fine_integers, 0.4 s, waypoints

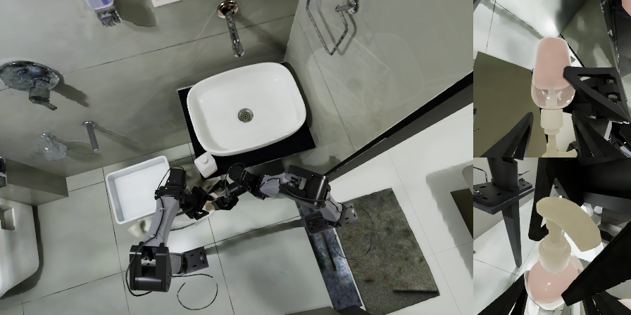R 197 125 32, -12 91 -40, 92 26 31, 66. L 179 138 79, -23 -58 -78, 65 -69 31, 57. Camera 48 64 1193, 25 -7 -97, -28 -96 0
19712,12485,3208,-11313,-18595,-11013,6614,17875,13830,7887,24337,8355,-5855,5694

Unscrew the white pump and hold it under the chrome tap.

19712,12485,3208,-11313,-18595,-11013,2587,17902,13771,7986,24294,8310,-5812,5400
